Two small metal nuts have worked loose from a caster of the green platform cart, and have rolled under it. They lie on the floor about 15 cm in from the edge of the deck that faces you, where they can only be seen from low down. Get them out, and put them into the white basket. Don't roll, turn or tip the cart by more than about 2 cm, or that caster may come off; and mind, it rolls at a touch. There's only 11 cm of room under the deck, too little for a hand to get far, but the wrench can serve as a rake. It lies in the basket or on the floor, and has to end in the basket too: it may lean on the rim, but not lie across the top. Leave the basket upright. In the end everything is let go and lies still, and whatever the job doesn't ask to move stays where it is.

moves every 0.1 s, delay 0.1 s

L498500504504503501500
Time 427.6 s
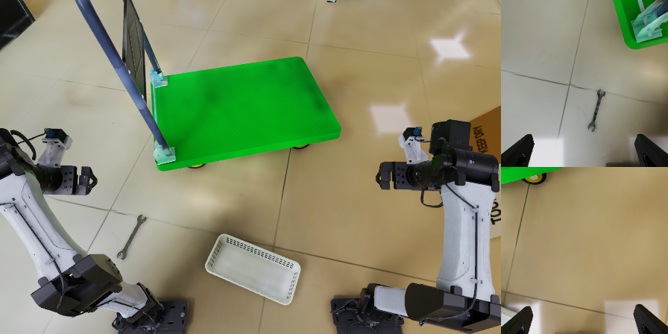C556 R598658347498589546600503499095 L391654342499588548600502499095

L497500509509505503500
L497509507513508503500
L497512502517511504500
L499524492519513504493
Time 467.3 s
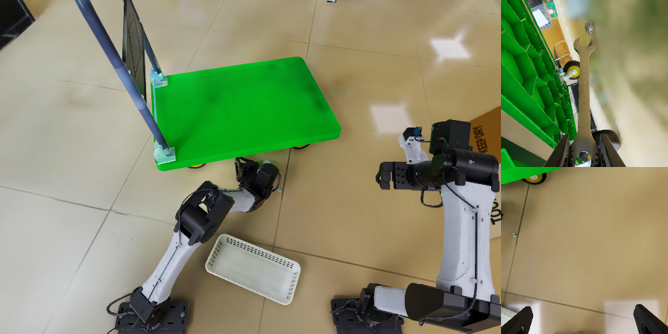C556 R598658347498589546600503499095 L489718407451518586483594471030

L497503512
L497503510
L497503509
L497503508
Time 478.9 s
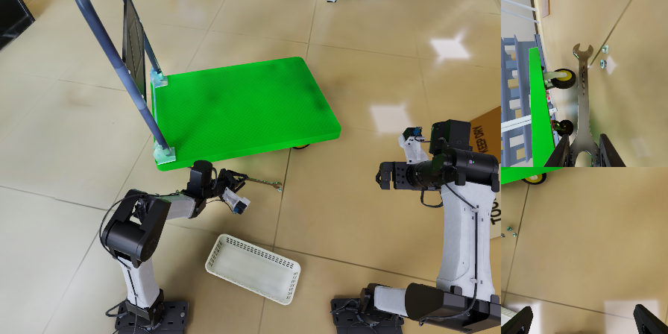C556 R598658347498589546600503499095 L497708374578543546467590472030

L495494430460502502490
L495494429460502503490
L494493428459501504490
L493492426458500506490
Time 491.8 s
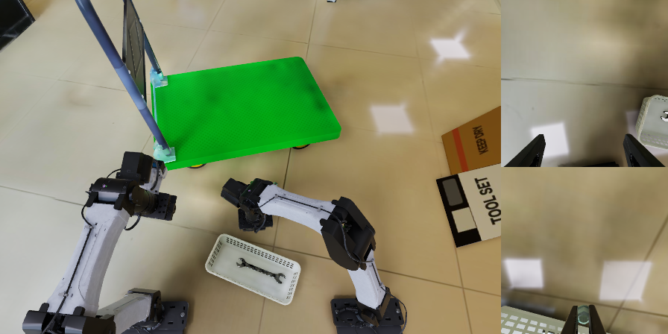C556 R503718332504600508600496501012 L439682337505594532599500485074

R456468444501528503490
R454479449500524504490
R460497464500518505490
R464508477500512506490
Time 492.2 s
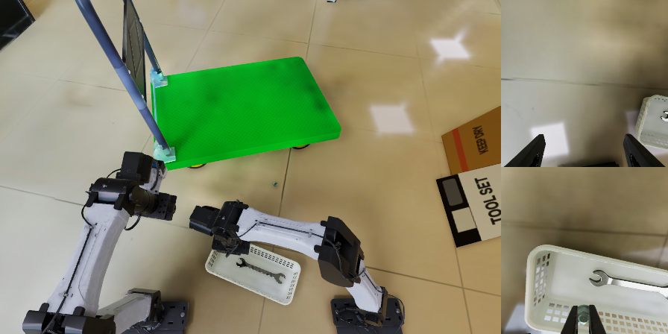C556 R486711314499600509598502483012 L439682337505594532599500485074

R481521493500508504490
R490528505501506504490
R502531510500504501490
R510533510499503499490
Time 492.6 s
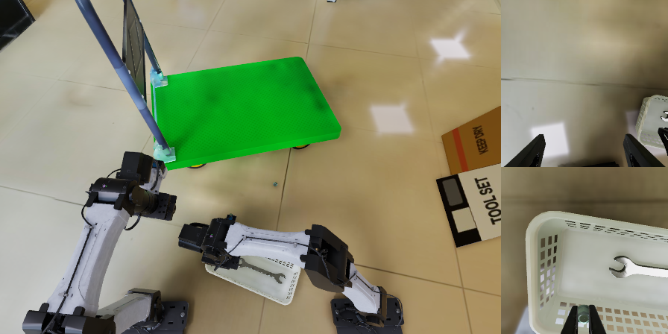C556 R483721310500600509597502478012 L439682337505594532599500485074

R509524510499503499490
R508516507499502499490
R502506505
R500500504
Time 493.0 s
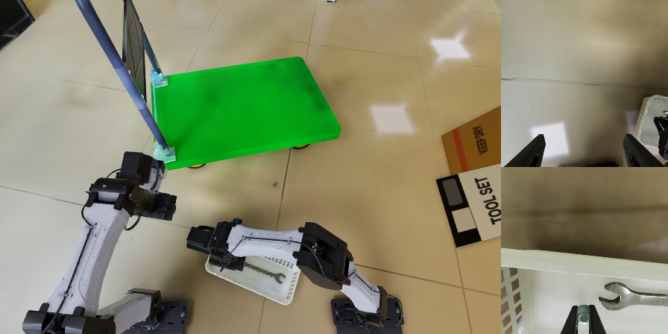C556 R487729311503600508597499476012 L439682337505594532599500485074

R499498504500500500521
R500497504500500500521
R501498504500501500517
R501497503
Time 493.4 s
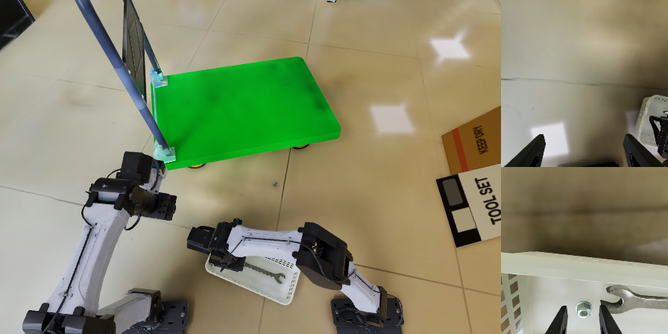C556 R487729312502600508597500476031 L439682337505594532599500485074

R501497503
R500497503
R500497502
R500497502
R500497501
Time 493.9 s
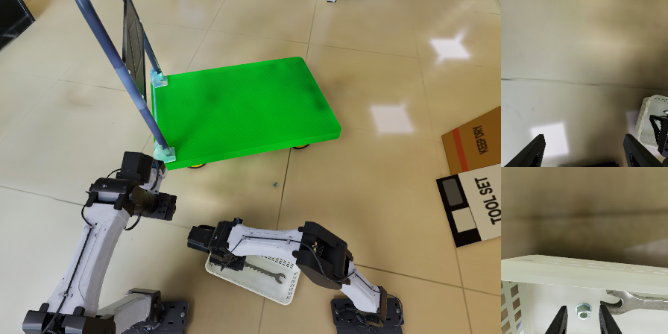C556 R487729312502600508597500475031 L439682337505594532599500485074

R499497500
R499498500
R499498500
hold
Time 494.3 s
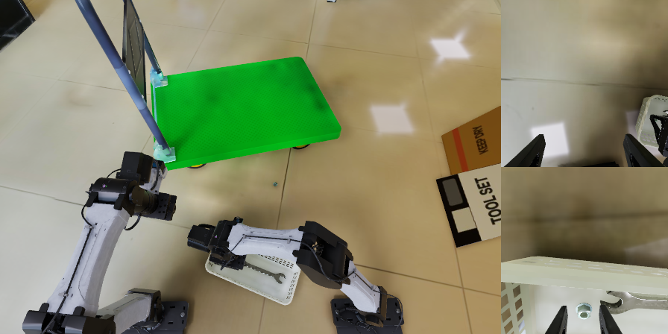C556 R487729313502600508597500475031 L439682337505594532599500485074

R507494497499499497500
R513488495498499494500
R513473495498498494500
R510460497499498495500
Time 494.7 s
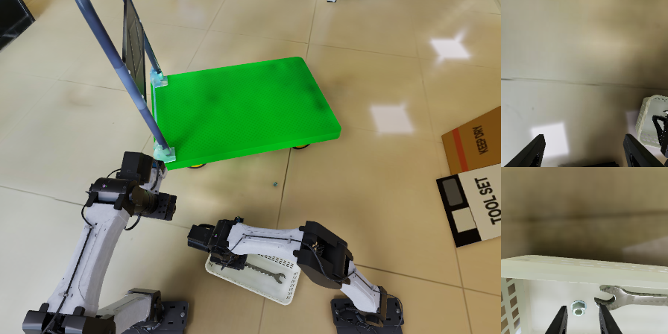C556 R489726312506600507597496475031 L439682337505594532599500485074

R502451509502493500500
R498446519506488505500
R503453539510482508500
R508458554514477510500
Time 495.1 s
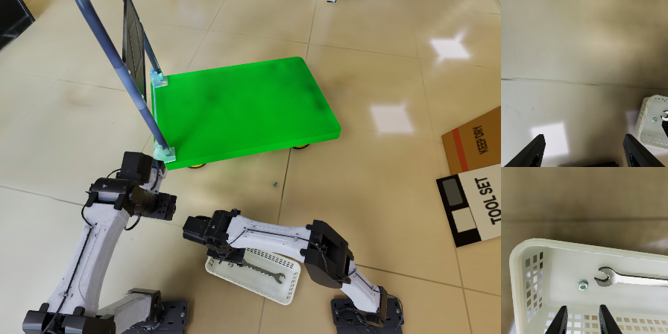C556 R487715316503600509598499482031 L439682337505594532599500485074

R519470568517474509506
R528483574519472507506
R533495575519470505506
R530499576520469505500
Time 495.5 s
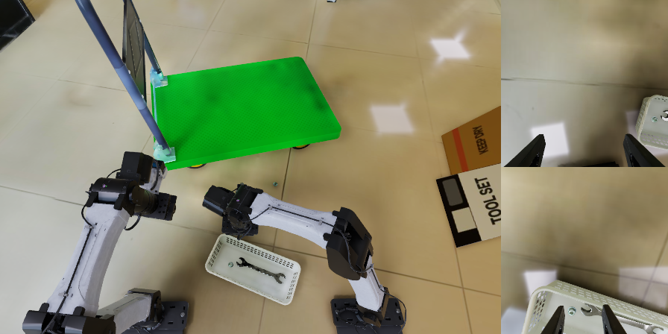C556 R498710338495598520600505503037 L439682337505594532599500485074

R528500576520468506505
R526499576521467507500
R527499574521468506500
R528500572520469506500
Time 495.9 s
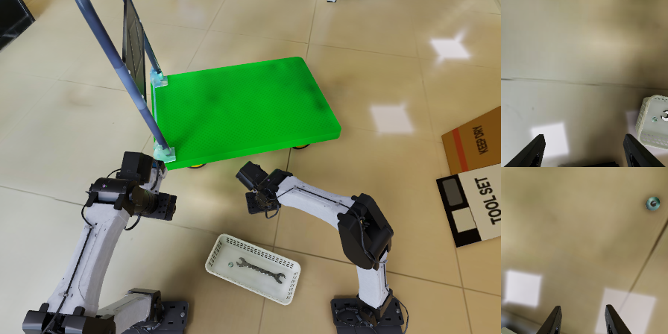C556 R514716360489595529596503526042 L439682337505594532599500485074

R527500563518473505500
R526501555515477504500
R518502539512483503505
R511505526508488502505
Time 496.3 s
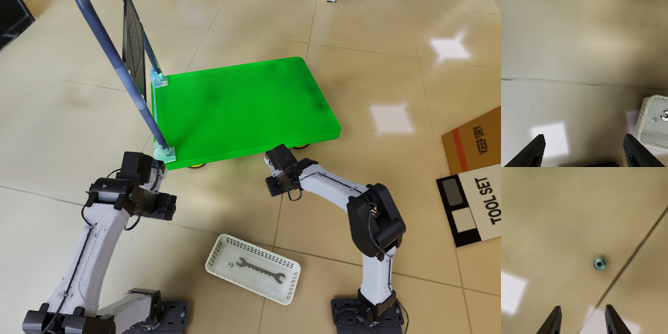C556 R527717379482591538591501542044 L439682337505594532599500485074

R501507513505492502500
R494507505503494502500
R492505502502495503500
R492504502502496503500
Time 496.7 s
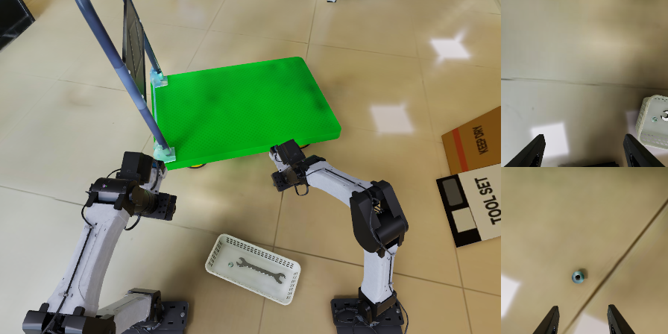C556 R529718382481590539589499546046 L439682337505594532599500485074

R493504501502497503500
R493504501502497503500
R494503501502498502500
R495501502
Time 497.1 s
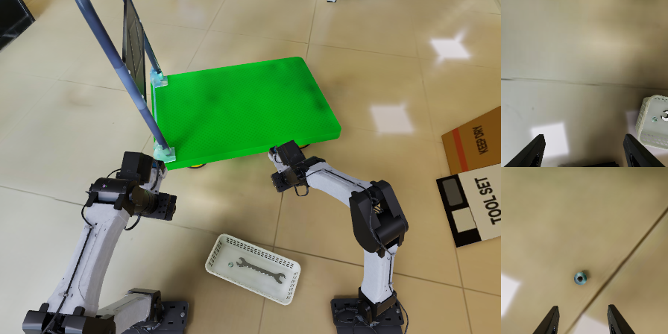C556 R529719382479590539588500548046 L439682337505594532599500485074

R496499502
R498500500
hold
R500501498
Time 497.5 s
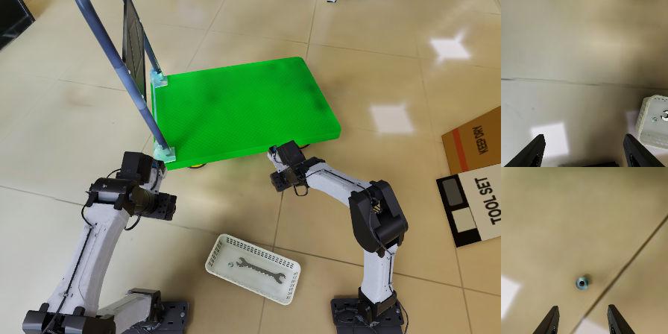C556 R528719383478589541588500548046 L439682337505594532599500485074

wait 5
R498502505501500501500
R495505510503500502500
R493515513503500502494
R492524515502500501494
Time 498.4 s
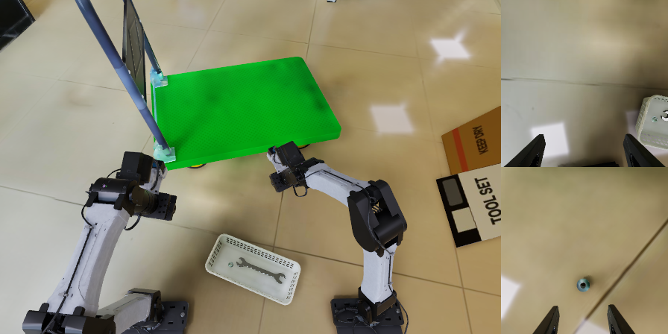C556 R527721384477588541588500548044 L439682337505594532599500485074

R494527511501500500493
R495525507500500500500
R497514505
R498507503501500501500
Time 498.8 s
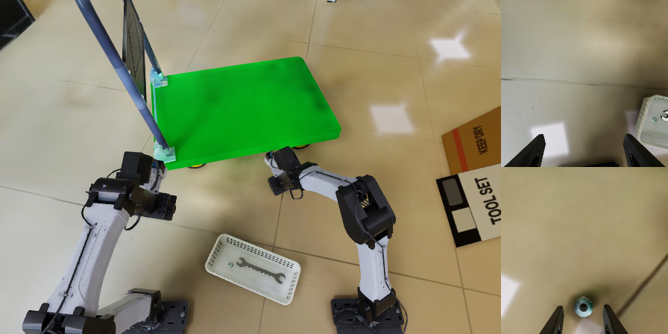C556 R526730385478589539587500548038 L439682337505594532599500485074

R499503503
R500503501
R500503501
R500503501
R500503501
R500503501
R500503501
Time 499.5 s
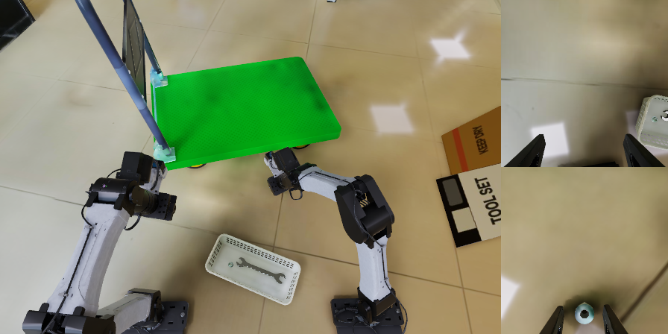C556 R525730385477589540587500549038 L439682337505594532599500485074

R501503500
R501503500
R502503499
R502503499
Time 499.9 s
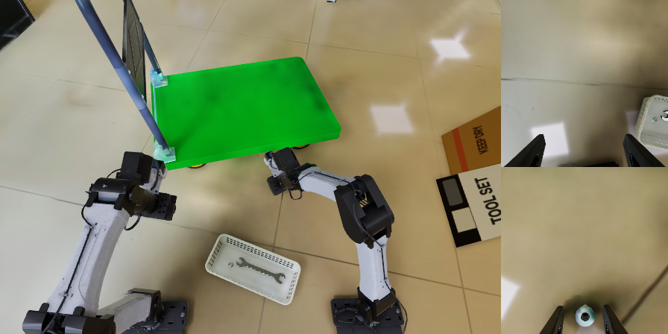C556 R525730386477588541587501549038 L439682337505594532599500485074

R502503499
R502503499
R502503499499500499462
R501503499499500499462
R503503499499501498484
R503502498499501498489
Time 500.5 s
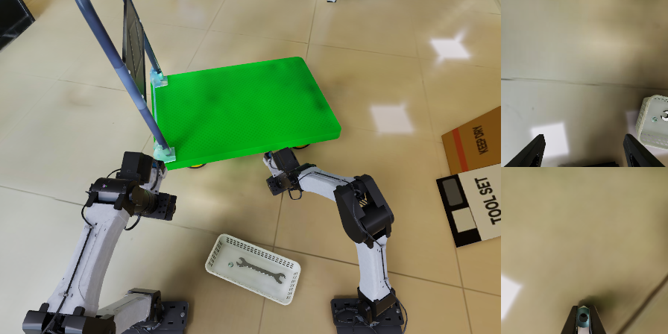C556 R524730385475588540587502549012 L439682337505594532599500485074

R503502499499501498489
R504502499499501498489
R504502499
R503502499
R503502499
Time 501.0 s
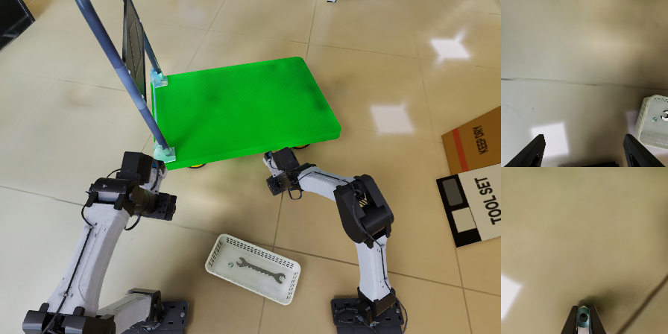C556 R524730385475588540587502549012 L439682337505594532599500485074

R503502499
R502502499
R501502499
R501501499
